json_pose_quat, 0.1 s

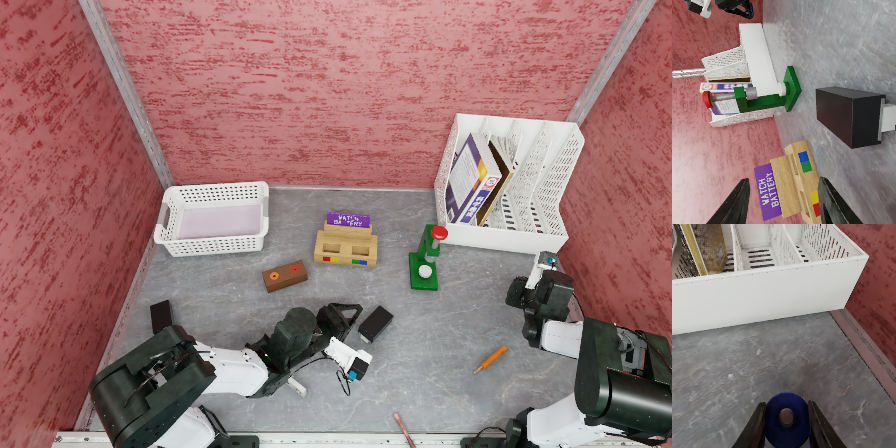R 370 -421 71, 81 -27 -52, -31 -95 0, 33. L 253 16 110, 60 -74 -31, -15 27 -95, 49. Camera -128 71 884, 64 -2 -77, 0 -100 2
{"right": {"position": [0.370, -0.421, 0.071], "rotation": [0.077, 0.861, -0.138, 0.484], "gripper": 0.033}, "left": {"position": [0.253, 0.016, 0.110], "rotation": [0.211, -0.250, 0.769, -0.550], "gripper": 0.049}}

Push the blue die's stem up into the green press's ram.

{"right": {"position": [0.360, -0.384, 0.079], "rotation": [0.018, 0.883, -0.060, 0.466], "gripper": 0.000}, "left": {"position": [0.241, 0.011, 0.115], "rotation": [0.131, -0.196, 0.766, -0.598], "gripper": 0.051}}
